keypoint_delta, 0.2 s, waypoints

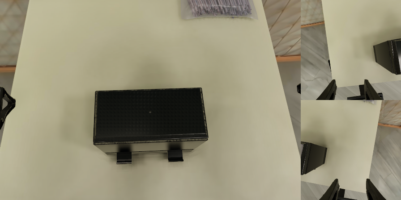R 287 375 179, -9 88 46, 98 -1 21, 45. L -241 382 148, 3 90 44, 99 2 -11, 45. Camera 670, 2 93 37, 100 -2 0

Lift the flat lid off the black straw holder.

R475538499493488499396482503 L520535500508487505602483522
